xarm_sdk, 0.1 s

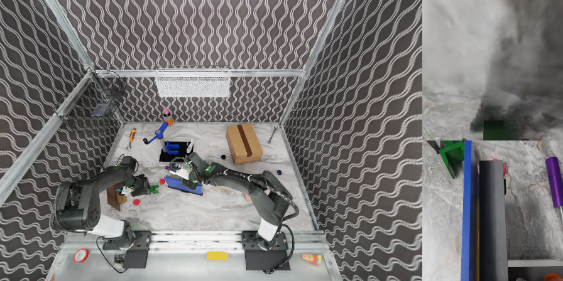R 247 72 109, 16 62 -76, 97 -26 -1, 31. L 233 266 20, 7 -32 -95, 98 22 0, 34. Camera -105 -61 883, 62 0 -79, 0 -100 1
right.set_servo_cartesian([247.3, 71.8, 108.7, -179.6, -40.2, 75.0])
right.set_gripper_position(287)
left.set_servo_cartesian([232.8, 266.4, 20.3, 179.9, 19.0, 102.5])
left.set_gripper_position(310)

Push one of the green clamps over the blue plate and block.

right.set_servo_cartesian([245.3, 70.7, 108.6, -179.9, -39.8, 76.2])
right.set_gripper_position(98)
left.set_servo_cartesian([232.3, 267.5, 10.0, 179.7, 17.7, 102.6])
left.set_gripper_position(308)
